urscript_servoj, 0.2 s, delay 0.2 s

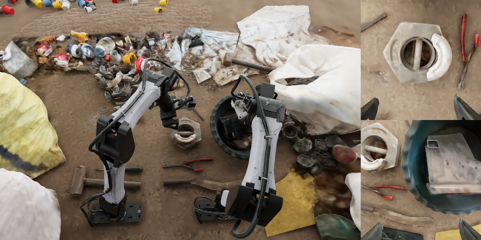R joints -19 73 83 -83 -10 -29, 239 -258 245, 32 8 -94, 22 -98 -1, 91. L joints -27 116 110 -77 18 58, 347 -23 166, -2 -33 -95, -100 -7 4, 91. Camera -145 -21 901, 55 -3 -83, -3 -100 2
servoj([-0.3252, 1.2754, 1.4414, -1.4522, -0.1691, -0.5052]) # right
rq_move(1) # right
servoj([-0.4792, 2.0181, 1.9284, -1.3509, 0.3114, 1.0052]) # left
rq_move(2) # left

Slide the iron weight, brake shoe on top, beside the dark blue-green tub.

rq_move(0) # right
servoj([-0.4738, 1.9632, 1.9281, -1.3436, 0.3530, 0.9921]) # left
rq_move(0) # left
